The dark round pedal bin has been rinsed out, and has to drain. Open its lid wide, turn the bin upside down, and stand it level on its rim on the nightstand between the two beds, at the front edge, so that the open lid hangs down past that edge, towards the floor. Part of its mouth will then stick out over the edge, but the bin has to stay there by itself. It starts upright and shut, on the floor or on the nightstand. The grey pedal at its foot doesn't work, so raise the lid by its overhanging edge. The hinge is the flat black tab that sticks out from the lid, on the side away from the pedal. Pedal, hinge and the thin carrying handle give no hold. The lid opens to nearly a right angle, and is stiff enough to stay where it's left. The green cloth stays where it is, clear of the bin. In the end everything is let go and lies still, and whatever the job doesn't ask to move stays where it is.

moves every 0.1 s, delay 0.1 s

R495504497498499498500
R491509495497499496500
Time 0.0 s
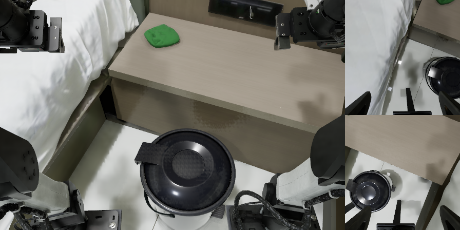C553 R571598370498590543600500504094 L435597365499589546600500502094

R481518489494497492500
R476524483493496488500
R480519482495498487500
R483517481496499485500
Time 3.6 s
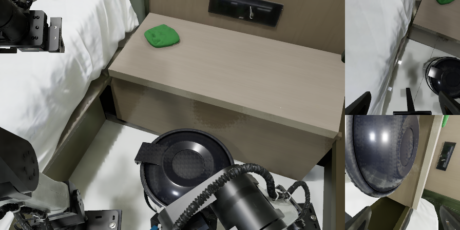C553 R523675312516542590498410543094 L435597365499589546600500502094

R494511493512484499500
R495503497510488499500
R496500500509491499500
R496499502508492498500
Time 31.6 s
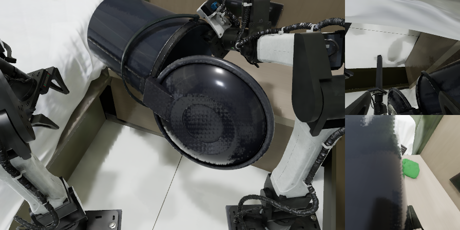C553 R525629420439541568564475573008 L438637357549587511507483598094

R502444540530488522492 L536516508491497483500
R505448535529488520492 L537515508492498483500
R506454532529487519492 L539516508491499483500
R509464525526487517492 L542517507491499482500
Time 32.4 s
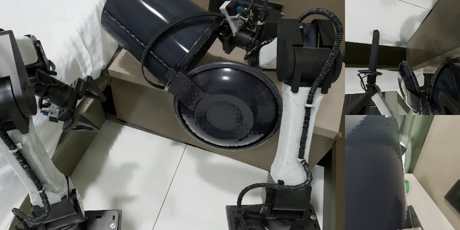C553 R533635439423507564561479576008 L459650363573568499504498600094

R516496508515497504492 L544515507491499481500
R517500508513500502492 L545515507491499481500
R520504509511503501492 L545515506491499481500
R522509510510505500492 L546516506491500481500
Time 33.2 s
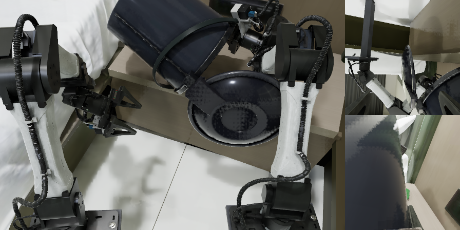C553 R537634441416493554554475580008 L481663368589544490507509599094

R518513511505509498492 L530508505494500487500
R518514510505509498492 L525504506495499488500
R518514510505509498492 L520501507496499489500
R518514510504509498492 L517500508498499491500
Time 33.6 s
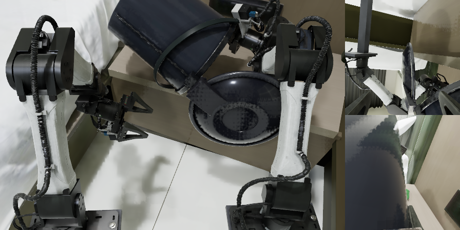C553 R537634441416492554554475580008 L489667368593534487508513599094

R518514511504509498492 L515499507498500492500
R517514511504509498492 L514499506498500493500
R516514510504509498492 L514499506497500493500
R514513508503509498492 L513499505497500493500
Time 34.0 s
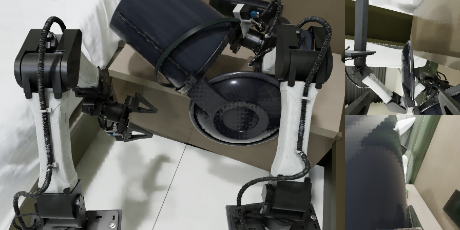C553 R538634441416491554554474580008 L492669370595530487509513599094

R511513508503508498492 L513499505497500493500
R511513508503508498492 L510497504498500494500
R510513508503508498492 L508496503498500495500
R510513508503508498492 L506495503498500496500
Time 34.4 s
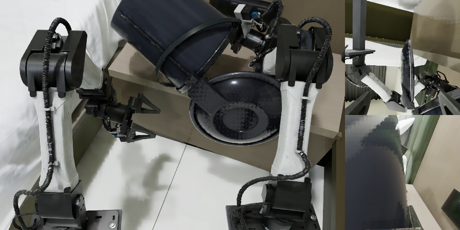C553 R539634441417491554555474579008 L493670370596527487510513599094

R510513508503508497492 L506495502498500497500
R510513508502508497492 L506495502498500497500
R510513508502508497492 L506496501497500497500
R510513508502508497492 L505496501498500497500
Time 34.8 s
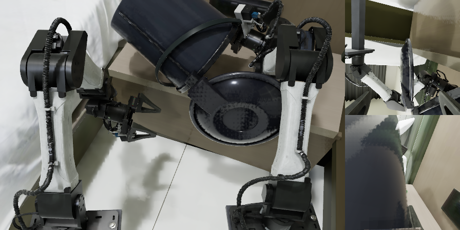C553 R539634441417490554555474579008 L494670371596526487510513599094

R509513508502508497492 L503497500
R509513508502508497492 L501498499
R509513508502508497492
R509513508502508497492
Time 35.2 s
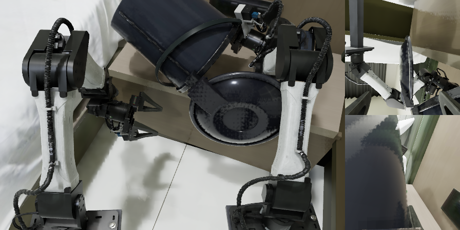C553 R539634441417490555555474579008 L495669372596523487510513599094

R509513508502508497492
R509505507502508497492
R510496507502509497492
R510490507502510497492
R511483506502511497492
R511480504503512497492
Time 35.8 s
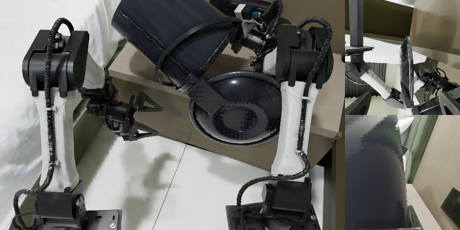C553 R539635442417491556556475579008 L495669371596523487510514599094

R510477503504512497492
R509480503504510498492
R507483503503509499492
R506489503503508500492
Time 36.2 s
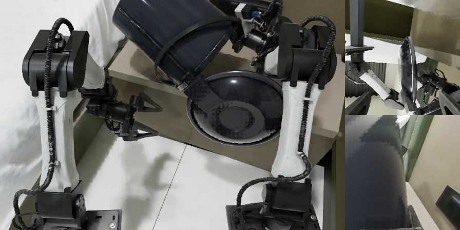C553 R541634442420493560559473576008 L495669371596523487510514598094

R506494503503507500492
R505496503503507500492
R505499503503507499492
R505502503503507499492
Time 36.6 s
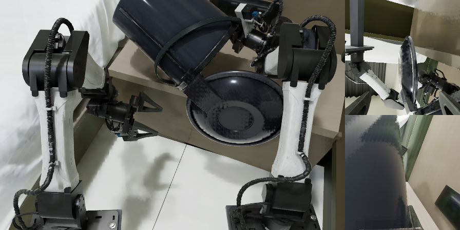C553 R541634442421492560560473575008 L495669371596523487510514598094

R505505503502507500492
R505508503502507500492
R505511504502506500492
R505512504501506500492
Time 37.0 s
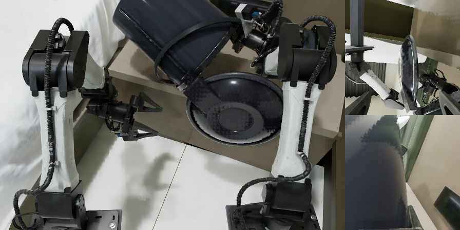C553 R541634442421491560560471575008 L495669371596523487510514598094

R505513504500506500492
R504512505500506500492
R504512505499506500492
R504513505499506500492
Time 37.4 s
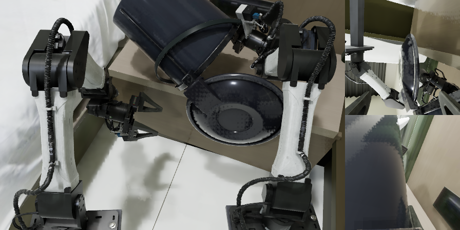C553 R541633442421490560560470574008 L495669371596523487510514598094

R503513505499506499492
R503513505499506499492
R504513505499506499492
R504513505499506499492
R504513505499506499492 L511502501499503499500
R504513505499506499492 L522504502499505498500
R503513505499506499492 L535506501498508497500
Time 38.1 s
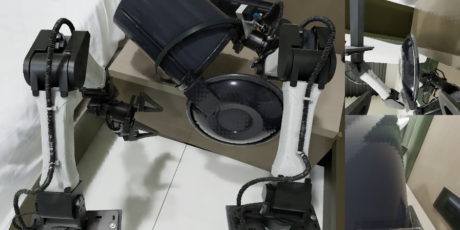C553 R541633442421490560560470574008 L496669372596523485511515598094

R504513505499506499492 L541505500497508495500
R504513505499506499492 L533503504499505494500
R504513505499506499492 L529501505500504493500
R503513505499506499492 L524499506501503493500
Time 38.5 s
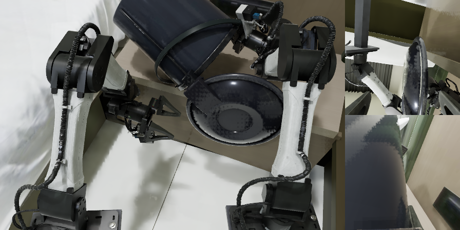C553 R541633442421490560560470574008 L508672370594521474522520596094

R503513505499506499492 L524499506501503493500
R503513505499506499492 L517497505502502494500
R504513505499506499492 L515497504502502495500
R503513505499506499492 L512497505502501495500
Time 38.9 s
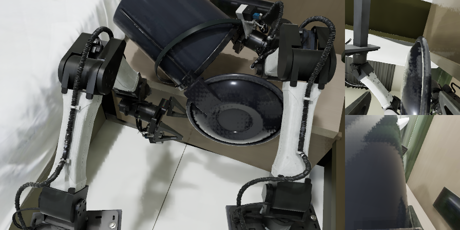C553 R541633442421490560560470574008 L515673369593518469527521594094

R503513505499506499492 L513498504502501494500
R504513505499506499492 L512499503502502494500
R504513505499506499492 L512498503502501495500
R503513505499506499492 L508497504502501495500
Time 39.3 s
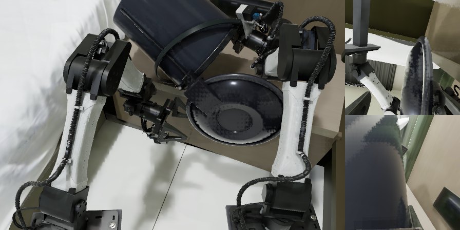C553 R541633442421490560560470574008 L518674369593516467530521593094

R503513505499506499492 L508496502502501495500
R503513505499506499492 L508496502502501495500
R503513505499506499492 L507497501501501495500
R504513505499506499492 L506497501501500496460
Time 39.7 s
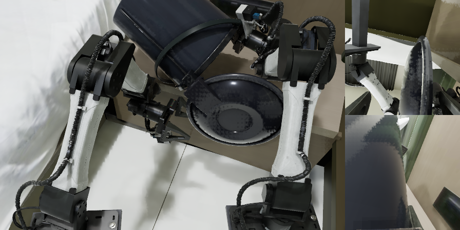C553 R541633442421490560560470574008 L521674369592515465531521593094

R503513505499506499492 L503497503502500496460
R504513505499506499492 L502496504502499496460
R503513505499506499492 L501496503502499496460
R503512505499506499492 L500496502501499496460
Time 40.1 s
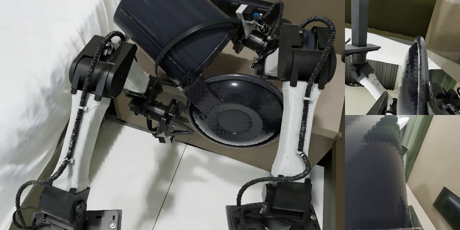C553 R542634442421490561561471574008 L522674370592515465532520593037

R503512504499506499492 L500496499500500497473
R502511504500506499492 L499497497499500498478
R503511504500506499492 L499497498498500498478
R503511504500506499492 L499497498498500498478
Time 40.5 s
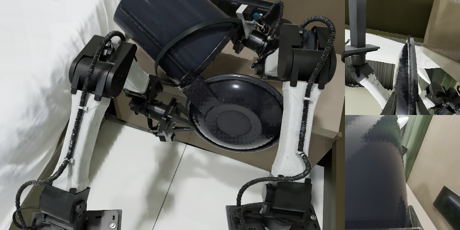C553 R542634442421490561561472574008 L522674371593515465532518593023

R502511504500506499492 L499497498
R503511504500506499492 L499497498
R503511504500506499492 L500497498
R502511504500505499492 L500497498
R502511504500505499492 L500497498
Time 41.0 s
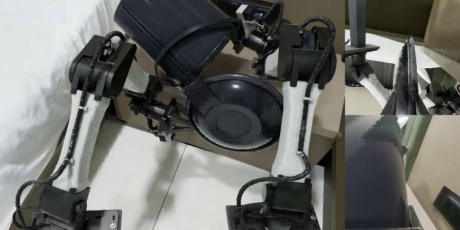C553 R542634442421490561561472574008 L522674371593514465532517593023

R502511504500506499492 L500497498
R502511504500506499492 L500497498
R502511504500505499492 L500497498
R502511504500505499540 L500497498
R502511504500505499540 L500497498
R501509502499504500531 L500499498
R495500498 L500503499
R492494496500497501500 L499506500503500503490
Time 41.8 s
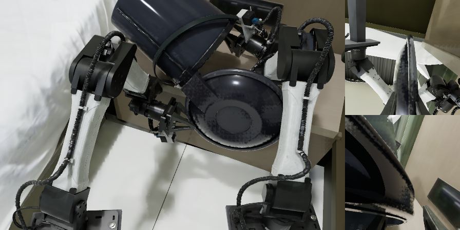C553 R544639444426491567566470569048 L522671370593509465532520593023

R492492496500496501500 L499506500503500503490
R493493496500496501500 L499506500503500503490
R494493496500497501500 L500506500503500503490
R498492492500496501500 L500505501502500503490
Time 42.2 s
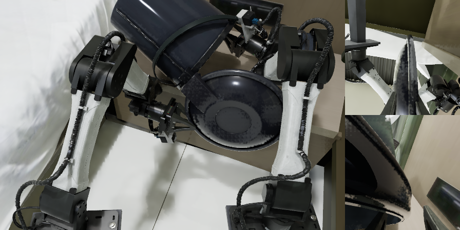C553 R545639444427492568567470568049 L522672370593509466532518593023

R503491489500495501500 L500504501501500503490
R512486481501494501500
R520480474503492501500
R531480469504494500500
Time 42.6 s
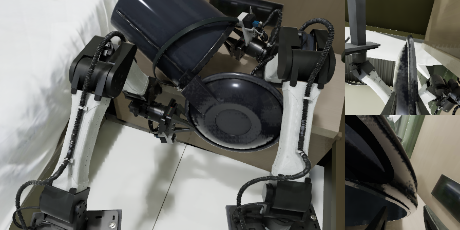C553 R545641441425493565565474572049 L522673370593511466532517593023

R536478468505495500500
R525478474505496499500 L500498501
R524480477505496499500 L500499501499500503490
R527482479504495498500 L500501501500500504490
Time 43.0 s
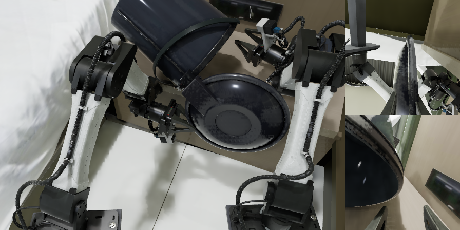C553 R557640434425492565565475572049 L522674370593512466532516593023

R526483481504496498500 L500501501500500504490
R532483494503497498500 L500504502501501506490
R533482507503496498500 L500507503503501508490
R531482517503495498500 L500509503504501510490
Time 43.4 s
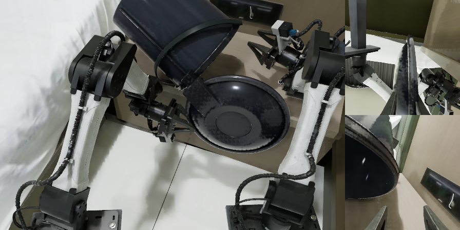C553 R567637431424491564564473572049 L522675370593516466532516593023

R535491521500496499500 L499511504505502513490
R537506520495497502500 L499512505505502515490
R530513515493497503500 L499509505504502513490
R523512512492498504500 L498509505504501514490
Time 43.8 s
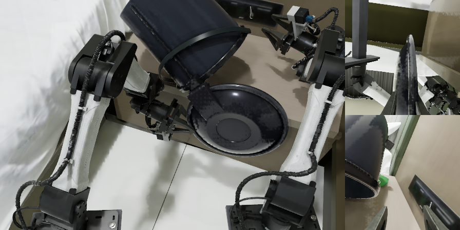C553 R577630438422488561561464571049 L521679371589529466532513594023

R517510509492498503500 L497509505504501515490
R511509507493498503500 L496510507506501516490
R509510506494499503500 L496511509506500517490
R508513504493499503500 L495511510507500517490
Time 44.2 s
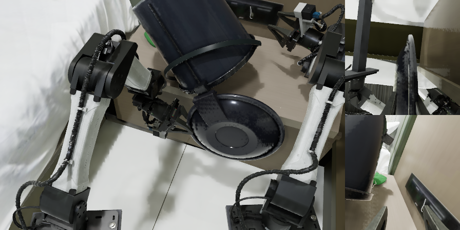C553 R581630440421489560560464572049 L520683373583545467531511594023

R507513503494500503500 L495511511507499516490
R507511503494500503500 L494511513508499516490
R507510503495500503500 L494511514508498515490
R506509503495500502500 L494511516509498514490
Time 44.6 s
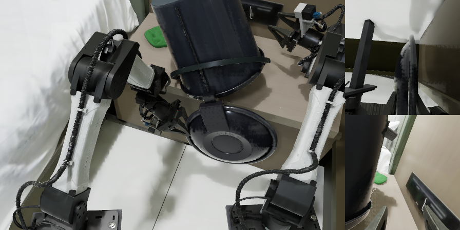C553 R581631440421489560560466573049 L518689375572563472530508595023

R504507502496500502500 L494510518509498514490
R501503501 L494509519509498513490
L495507520510499512490
L499501516507500506490
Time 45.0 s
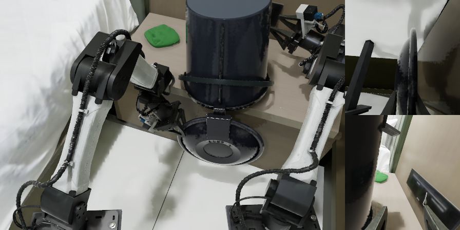C553 R583633441421490561561471574049 L514695378557579479527506596023

L501499515506501504490
L499499515506501504490
L497501518508501506490
L497501517508501506490
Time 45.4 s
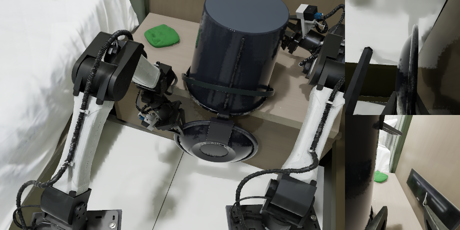C553 R583633441421490561561471574049 L513696379553583481527505596022

L496502519509501506490
L494503520509500507490
L492504523510500509490
L492503522510500508490
